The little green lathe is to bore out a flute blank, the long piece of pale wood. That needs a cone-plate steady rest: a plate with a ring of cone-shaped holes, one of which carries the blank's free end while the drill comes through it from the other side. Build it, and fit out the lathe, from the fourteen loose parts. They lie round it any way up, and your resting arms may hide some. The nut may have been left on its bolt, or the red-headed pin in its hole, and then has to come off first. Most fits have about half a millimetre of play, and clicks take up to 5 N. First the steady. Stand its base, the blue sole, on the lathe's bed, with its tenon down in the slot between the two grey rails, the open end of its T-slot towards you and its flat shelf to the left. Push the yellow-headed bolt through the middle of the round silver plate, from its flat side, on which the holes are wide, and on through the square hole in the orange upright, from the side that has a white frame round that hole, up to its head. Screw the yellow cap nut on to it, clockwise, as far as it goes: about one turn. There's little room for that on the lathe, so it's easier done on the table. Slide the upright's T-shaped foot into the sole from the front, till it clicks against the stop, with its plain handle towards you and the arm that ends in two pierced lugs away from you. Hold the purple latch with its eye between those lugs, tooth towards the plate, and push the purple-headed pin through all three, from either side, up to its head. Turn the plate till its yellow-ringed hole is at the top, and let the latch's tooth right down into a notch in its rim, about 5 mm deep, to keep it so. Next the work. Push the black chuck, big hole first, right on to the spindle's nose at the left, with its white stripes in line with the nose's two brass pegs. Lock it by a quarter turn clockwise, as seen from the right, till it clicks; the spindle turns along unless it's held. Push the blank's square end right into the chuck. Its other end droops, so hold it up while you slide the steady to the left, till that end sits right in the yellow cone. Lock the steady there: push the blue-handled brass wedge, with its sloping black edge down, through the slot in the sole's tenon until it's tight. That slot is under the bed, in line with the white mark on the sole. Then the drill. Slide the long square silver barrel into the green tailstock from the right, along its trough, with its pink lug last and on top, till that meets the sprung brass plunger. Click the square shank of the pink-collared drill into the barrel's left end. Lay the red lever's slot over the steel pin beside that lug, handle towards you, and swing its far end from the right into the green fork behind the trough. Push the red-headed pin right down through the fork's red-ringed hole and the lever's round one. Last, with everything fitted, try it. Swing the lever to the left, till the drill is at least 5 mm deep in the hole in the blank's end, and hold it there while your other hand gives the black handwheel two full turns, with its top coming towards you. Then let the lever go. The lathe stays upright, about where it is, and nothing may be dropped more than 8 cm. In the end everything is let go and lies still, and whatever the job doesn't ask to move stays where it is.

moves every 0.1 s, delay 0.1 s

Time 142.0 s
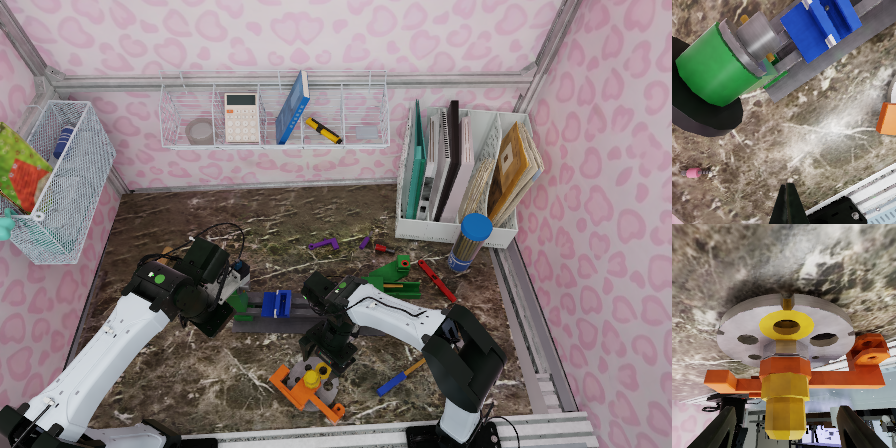C555 R490727306465584458576500436069 L439700328504598519580508440000

L501491516503497492500
L502491516504497492500
L502491516504497493500
L502490516504497493500
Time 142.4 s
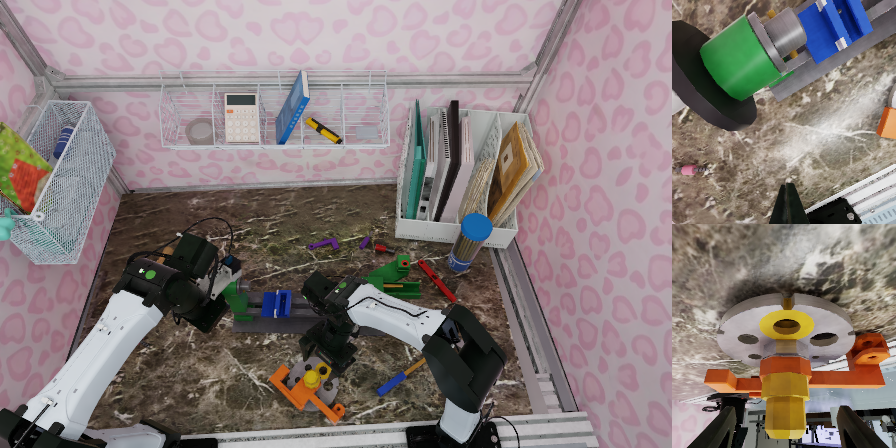C555 R489727306465584458576500436069 L436700329506598518583505445000

L503489516505497493500
L505490515505498494500
L507491513505500494500
L508491513505500495500
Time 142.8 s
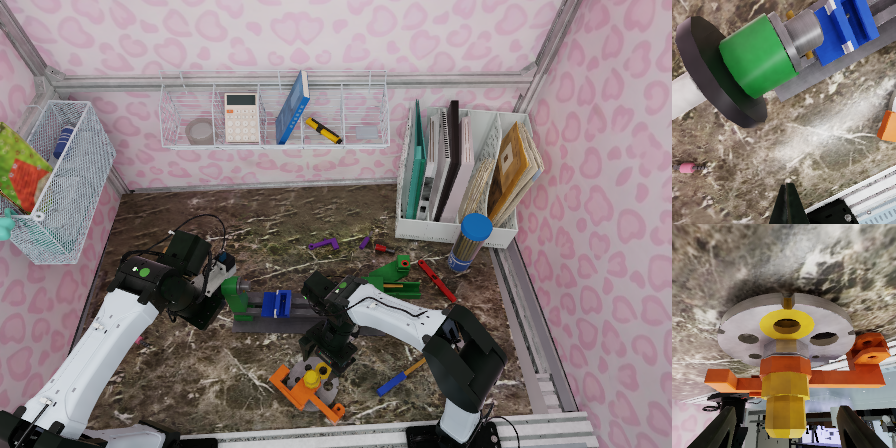C555 R489727306465584459576500435069 L435699330508598518585503448000

L507491513505500495500
L507491513505500495500
L506493512505500496500
L505496509503501497500
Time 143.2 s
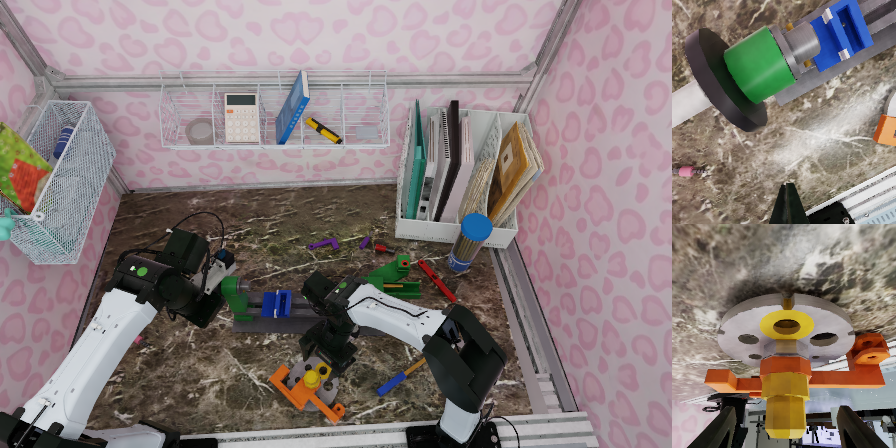C555 R490727306465584459576500435069 L436698331510597521586502448000

L503498506
L502499503
L501501502
L500503500
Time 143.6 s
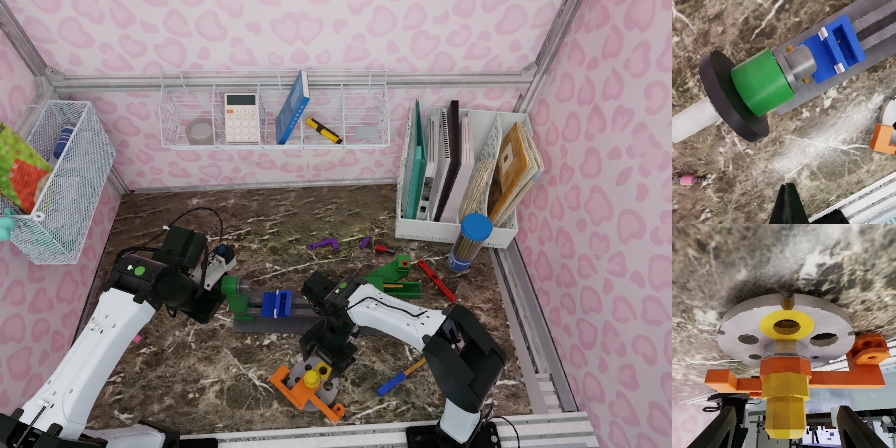C555 R490727306465584459576500435069 L437696333513596523585501448000

L500503500
hold
hold
hold
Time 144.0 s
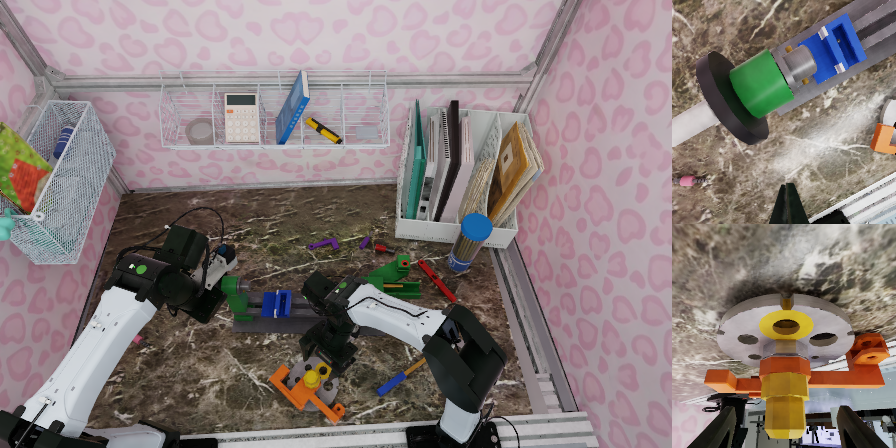C555 R490727306465584459576499435069 L437697334512597523585501448000

R496508495499500501500
R493514492
R491518490499500502500
R488514493500500503500
R487512494500500504500
